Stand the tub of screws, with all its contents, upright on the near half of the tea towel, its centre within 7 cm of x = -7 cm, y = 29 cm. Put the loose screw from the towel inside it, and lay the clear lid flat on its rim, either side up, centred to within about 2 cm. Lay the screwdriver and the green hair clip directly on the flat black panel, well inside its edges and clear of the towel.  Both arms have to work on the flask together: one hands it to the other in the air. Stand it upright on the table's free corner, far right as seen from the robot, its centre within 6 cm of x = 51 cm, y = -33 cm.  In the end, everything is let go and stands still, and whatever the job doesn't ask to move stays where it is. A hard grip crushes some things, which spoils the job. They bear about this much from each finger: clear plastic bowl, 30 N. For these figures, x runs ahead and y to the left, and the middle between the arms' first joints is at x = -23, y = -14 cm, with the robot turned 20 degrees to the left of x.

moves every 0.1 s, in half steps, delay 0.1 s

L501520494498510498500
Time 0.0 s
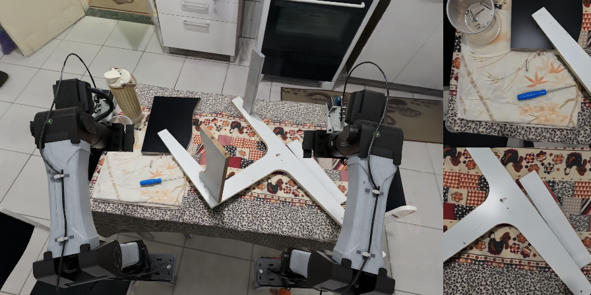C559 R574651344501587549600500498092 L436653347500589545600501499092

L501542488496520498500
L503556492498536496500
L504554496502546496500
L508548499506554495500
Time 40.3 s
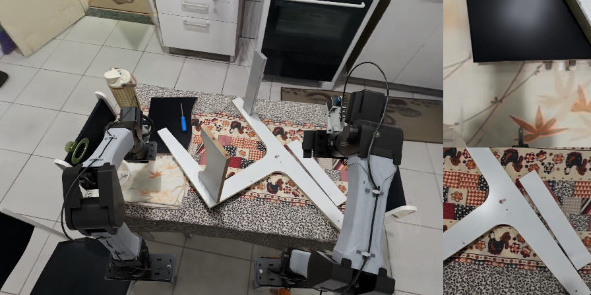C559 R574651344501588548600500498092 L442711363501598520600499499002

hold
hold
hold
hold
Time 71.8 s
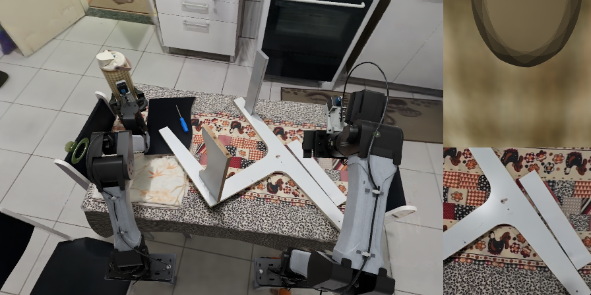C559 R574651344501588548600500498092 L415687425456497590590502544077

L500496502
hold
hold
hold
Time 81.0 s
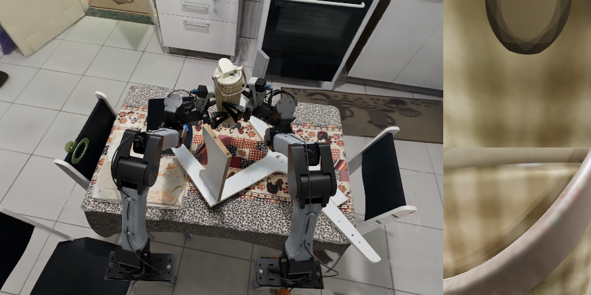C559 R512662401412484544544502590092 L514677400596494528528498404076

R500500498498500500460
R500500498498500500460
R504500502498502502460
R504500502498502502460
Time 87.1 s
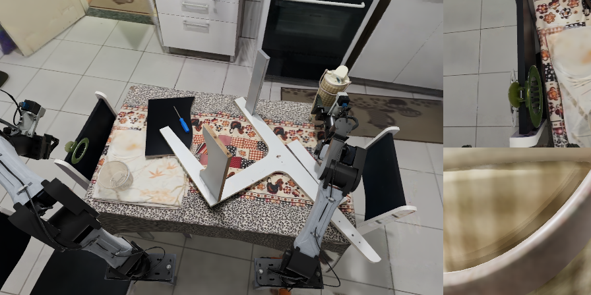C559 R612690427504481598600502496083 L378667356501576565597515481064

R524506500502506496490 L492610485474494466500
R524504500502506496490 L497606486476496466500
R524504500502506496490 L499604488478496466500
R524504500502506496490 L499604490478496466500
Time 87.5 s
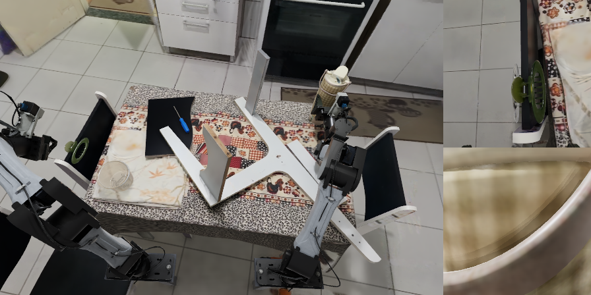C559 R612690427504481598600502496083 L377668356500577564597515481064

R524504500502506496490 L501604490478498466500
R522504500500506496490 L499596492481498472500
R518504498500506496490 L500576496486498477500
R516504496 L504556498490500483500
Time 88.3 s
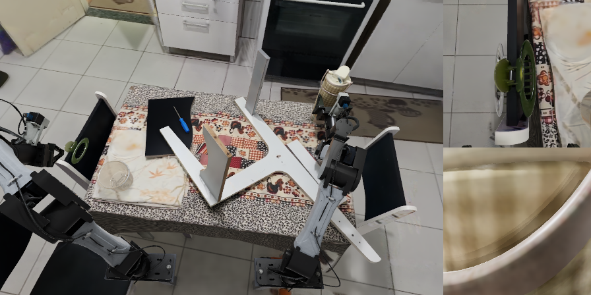C559 R614690428505480598600501495083 L376681354510582556598500482064

R506504497
R504504498
R502504500
R502504500
R502504500
hold
R502504500
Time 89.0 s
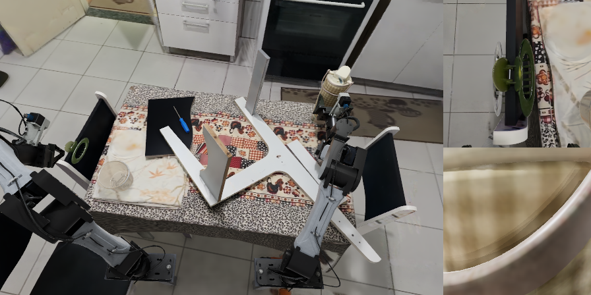C559 R615690428506479598600501494083 L377681354511582556598499482064

hold
hold
hold
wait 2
R500504500500500500514
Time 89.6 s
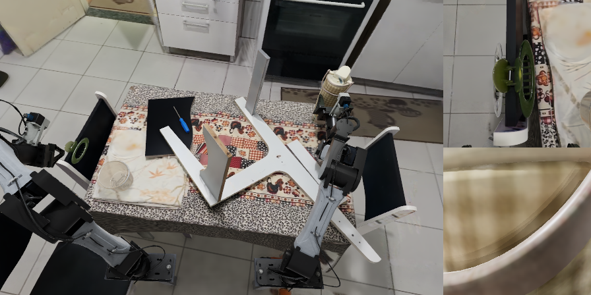C559 R615690428506479598600500493083 L377681354511582556598499482064

R500504500498498500511
R500502500498498502510
R480492504501492508500
R473488507503490510500
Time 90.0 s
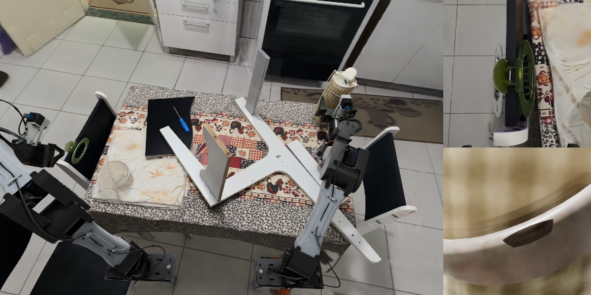C559 R619692427510481598599496489092 L376681354511582556598499482064

R473488507503490510500
R475488507503490508500
R480490504503492506500
R480470484506494501500 L503526512498500496500
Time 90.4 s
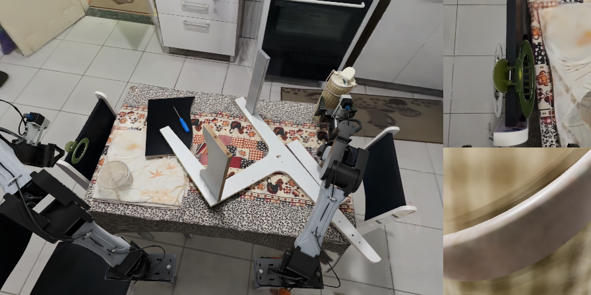C559 R618692427509481598600499491092 L376681354511582556598499482064

R486452459508496499500 L509554525495500494500
R490446457508498497500 L510558523493498493500
R489434449508496495500 L511566533493498491500
R492434441505498493500 L504568540493498493500
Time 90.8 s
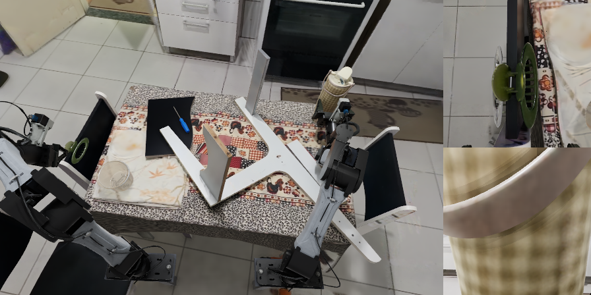C559 R615693423508482598600501492092 L377686357511581557598500482064

R495448450503498494500 L503558532491498495500
R493454454497496494500 L505558526491496495500
R489458455495494494500 L500552524492496497500
R489456455495494494500 L500554522492496497500
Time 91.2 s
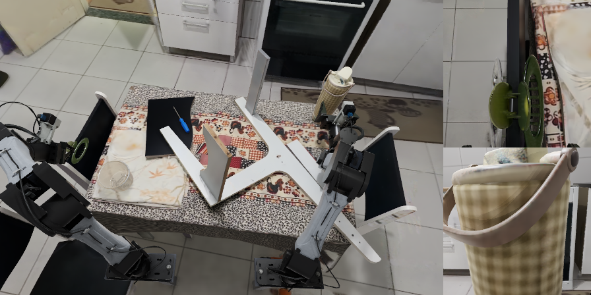C559 R616690415510484598600502491092 L377692363511581558598499482064

R492454463497496492500 L502552518489498495500
R491470471495496494500 L499544514492498497500
R489482475493496495500 L495536515492498501500
R490486477493496493500 L495530515494498501500
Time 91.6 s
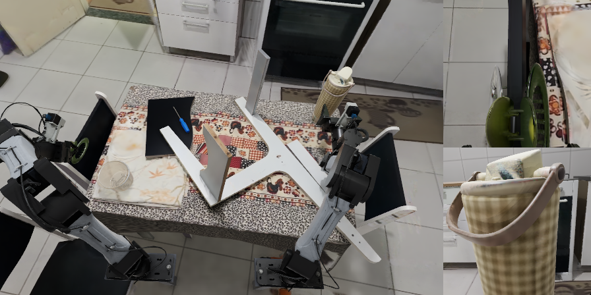C559 R616687411510488599600504491092 L377696366512581558598498482064

R492484477493496493500 L499532512494498501500
R494480477495496492500 L497532512494498501500
R494478477495494492500 L499532512492498501500
R492478481497494490500 L499532510492498499500
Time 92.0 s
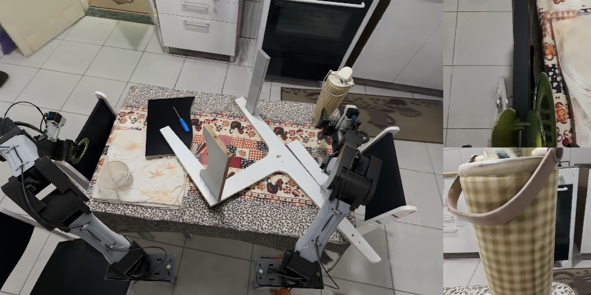C559 R615691408510495599599505490092 L376697369510580559598500483064

R492476485501494490500 L499528506492498499500
R491474489503496490500 L496526502492498499500
R491474489503496492500 L496522500492498501500
R491472489503496492500 L496522500492498501500
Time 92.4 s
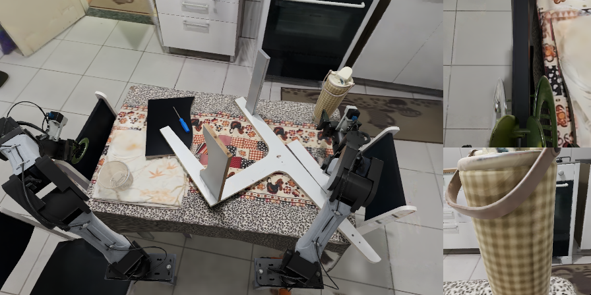C559 R615691407509497600599505491092 L377699370511580559599500483064

R491472491503496490500 L496522500492498501500
R493472493503496492500 L498516502
R498486496501498494500 L496508502
hold
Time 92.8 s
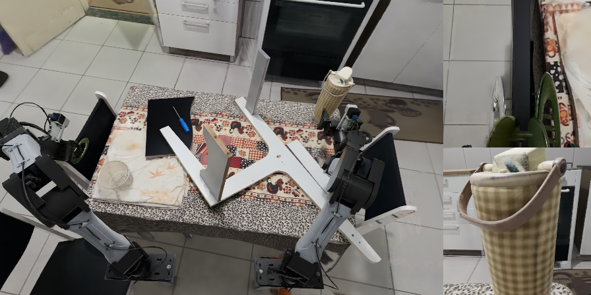C559 R614687406508495600600502492092 L377701370511582556599499483064

R500506498 L496496502
R500504500 L498494502
L498494502
L498494502
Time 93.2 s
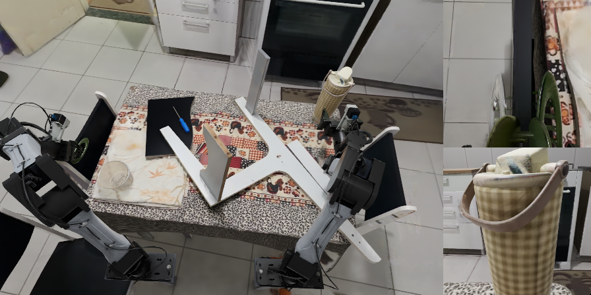C559 R614687406507495600600501493092 L377702369510583555599499484064

L498494502
L498494502
L500496502
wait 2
L500498502502500500460
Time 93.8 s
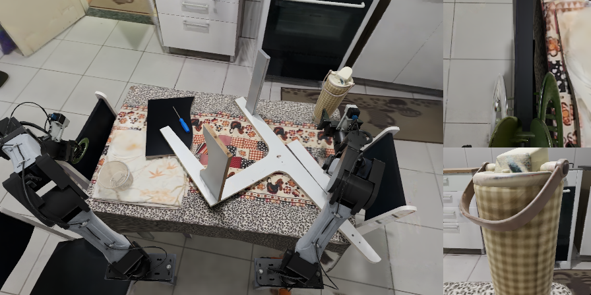C559 R614688406507495600600501493092 L376702370510583556599499484064

L500498502502500500460
L500498502502500500475
L505510493496500496492
L505512491496500496494
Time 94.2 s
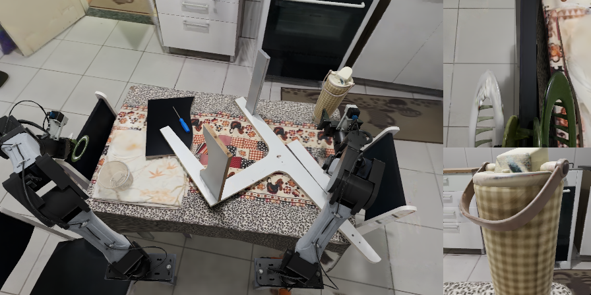C559 R614688406507495600600501493092 L376700371509581558599501483025

L505512491496500496494
L505512491496500498494
L500466498500500500504
L494422503502500504500
L492406505502500504500
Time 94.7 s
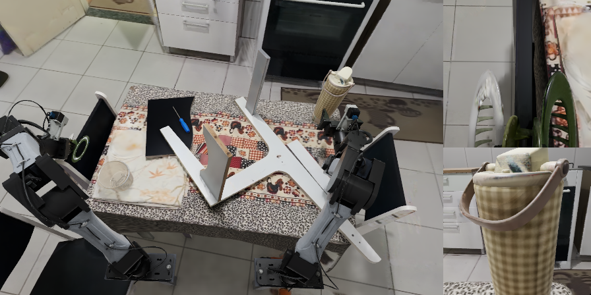C559 R614688406507495600600501493092 L377699370511583555599498484024

L491402507505500506500
L494436505505500506500
L491462509507500505500
L491476507507500505500
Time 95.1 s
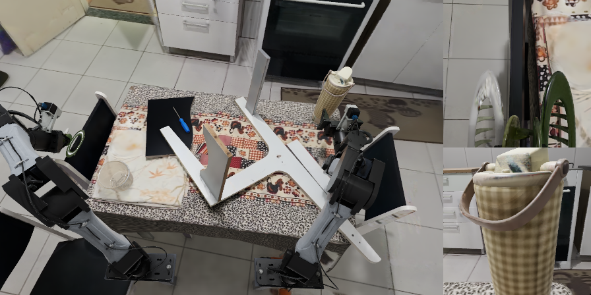C559 R614688406507495600600501493092 L377689369512583554599496484024

L491476509507500505500
L493478509507500505500
L493478507507500505500
L493482507505500506500
L495484507504500504500
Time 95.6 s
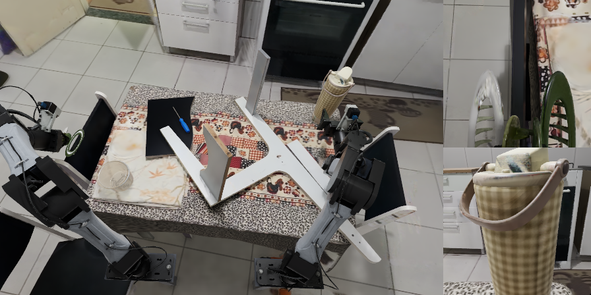C559 R614688406507496600600501493092 L377688369512583554599497484024

L496488504
L498494502
L500496500
L500496500
hold
L500496500
hold
hold
L502496500
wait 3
L524482516504498504500
L545470531507494505500
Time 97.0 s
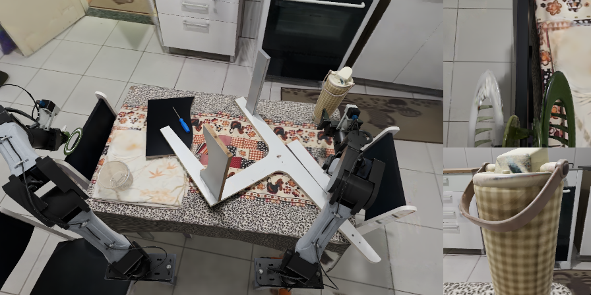C559 R614688406507495600600501493092 L376686370510582556599499484024

L549474525504494504500
L557496524496488496500
L555524528491484493500
L558544532487480491500
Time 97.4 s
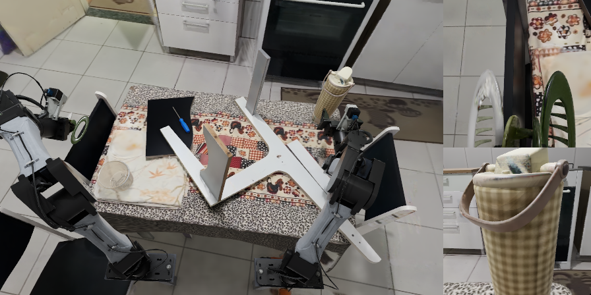C559 R614687406507495600600501493092 L384679378507579561599504484024

L566546537485480491500
L564538536487478493500
L560532536490476497500
L560532534490476497500
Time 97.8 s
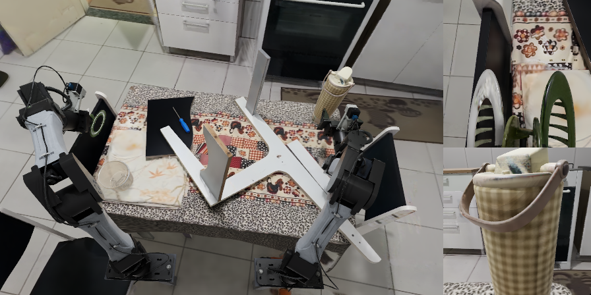C559 R614687406507495600600501493092 L396683387506580560599500489024

L560528532490476499500
L556524534492476501500
L552524537494474501500
L550528539494474501500
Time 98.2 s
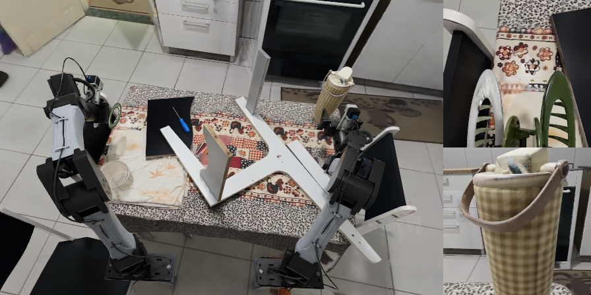C559 R614687406507495600600501493092 L408684396503579561600500495024

L548534541492474501500
L547542545492476501500
L544546552492476501500
L544550552492474501500
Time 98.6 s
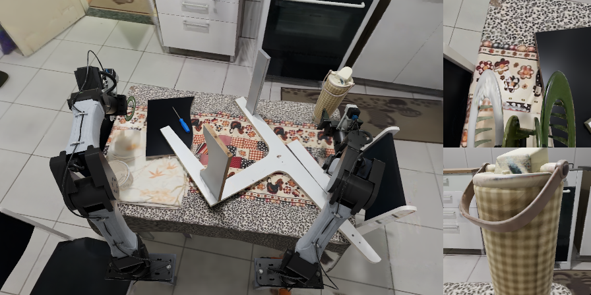C559 R614687406507495600600501493092 L419684404499579562600499502024

L544552552494474501500
L544554552494476503500
L541556550492476503500
L541558550492476503500
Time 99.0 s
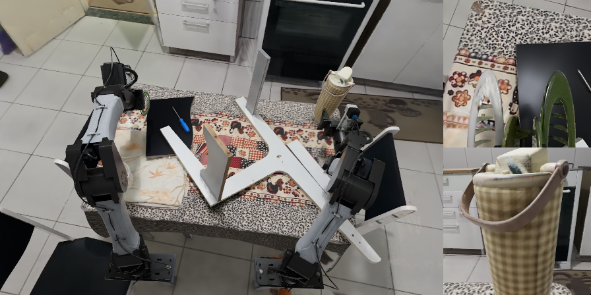C559 R614687406507495600600501493092 L429688411497579561600497508024

L543560548494476505500
L543564546492476505500
L543566546492476505500
L525576532490478505500
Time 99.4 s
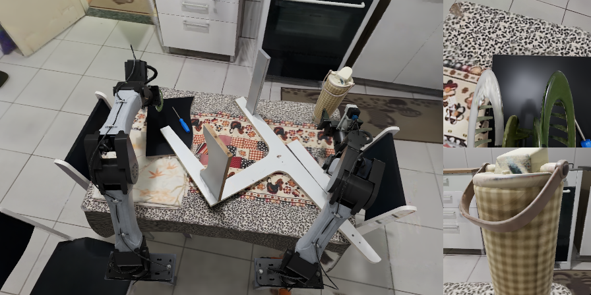C559 R614687406507495600600501493092 L441693421494579561599496515024

L508584515488482505500
L495584507487484507500
L493576507489486507500
L490566505491488509500
